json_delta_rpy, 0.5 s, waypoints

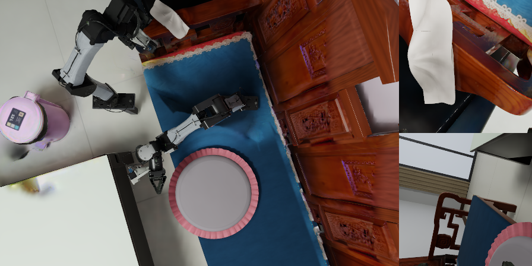R -401 46 215, -99 -10 -9, 6 27 -96, 54. L 216 93 360, 35 -34 -87, -65 58 -49, 86. Camera -205 -127 1319, 4 0 -100, 2 -100 0

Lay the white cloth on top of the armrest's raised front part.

{"right": {"position": {"x": -0.1, "y": -0.1, "z": 0.1}, "grip": 0.59}, "left": {"position": {"x": -1.2, "y": 1.3, "z": -0.4}, "rotation": {"roll": 0.0, "pitch": -0.1, "yaw": 0.0}, "grip": 0.94}}
